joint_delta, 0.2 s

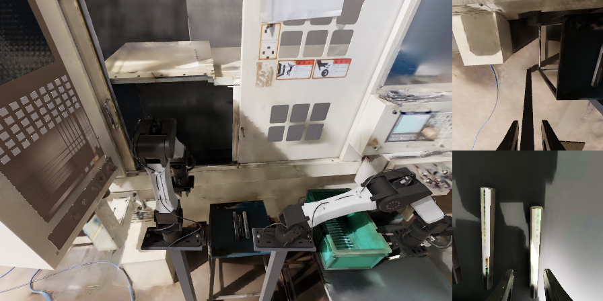R joints -88 153 109 -44 0 -9, 21 -680 35, 1 -4 -100, -98 -20 0, 33. L joints 1 95 37 -30 0 -3, 233 199 127, 4 1 -100, 6 -100 0, 26. Camera -410 1 890, 78 1 -62, 1 -100 0

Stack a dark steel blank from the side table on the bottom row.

R496512500518500500499 L500500500500500500501
